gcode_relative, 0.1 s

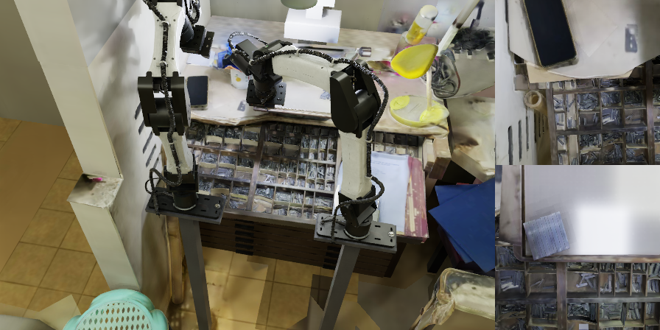R 272 54 159, 42 -1 -91, 3 -100 3, 3. L 276 269 307, 48 -1 -88, -3 -100 0, 94. Camera -726 -84 1020, 66 13 -74, 19 -98 0

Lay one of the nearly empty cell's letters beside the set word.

T1 G91 G1 X2.5 Y-0.8 Z-1.8 A-0.1 B0.0 C0.0 S0.0
